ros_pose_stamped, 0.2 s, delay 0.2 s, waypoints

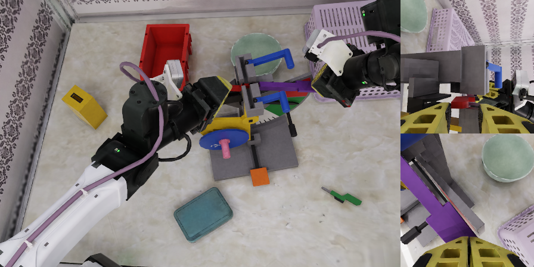R 393 -112 207, 30 54 -79, 88 -47 2, 0. L 350 69 252, 67 -67 -30, 9 -33 94, 23. Camera -2 15 853, 40 14 -91, 6 -99 -13
right_pose: {position: {x: 0.3931, y: -0.1121, z: 0.2071}, orientation: {x: -0.810, y: -0.488, z: -0.283, w: 0.160}}
right_gripper: {position: 0.0000}
left_pose: {position: {x: 0.3502, y: 0.0686, z: 0.2519}, orientation: {x: 0.770, y: 0.242, z: 0.274, w: 0.524}}
left_gripper: {position: 0.0229}

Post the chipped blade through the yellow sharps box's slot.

right_pose: {position: {x: 0.3771, y: -0.1149, z: 0.1818}, orientation: {x: -0.826, y: -0.483, z: -0.234, w: 0.169}}
left_pose: {position: {x: 0.3538, y: 0.0622, z: 0.2481}, orientation: {x: 0.770, y: 0.241, z: 0.274, w: 0.523}}
left_gripper: {position: 0.0233}
